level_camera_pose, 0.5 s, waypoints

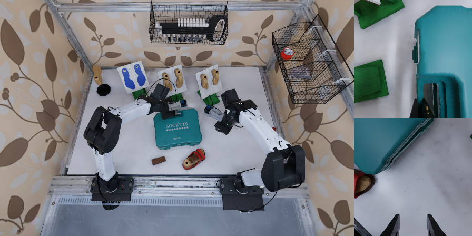R 189 817 377, -18 97 15, 57 -2 82, 34. L -28 865 494, 53 81 24, 13 20 -97, 6. Camera 947, -2 88 47, 100 2 0
R547704344482597515557498582034 L493716373553581524513520403006

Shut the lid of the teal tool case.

R547704344482597515557498582035 L493723376555583511515503401000
